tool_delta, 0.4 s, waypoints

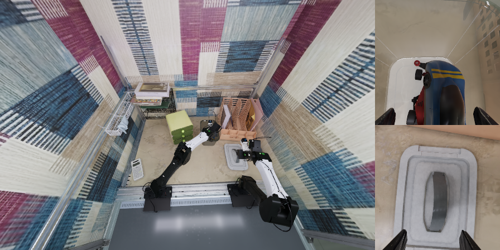R 403 803 357, 0 88 48, 100 0 0, 53. L 195 838 591, 15 74 66, 99 -11 -10, 82. Camera 925, -2 78 63, 100 2 0

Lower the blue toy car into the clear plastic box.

R500500500500500500499 L482489516507497502501
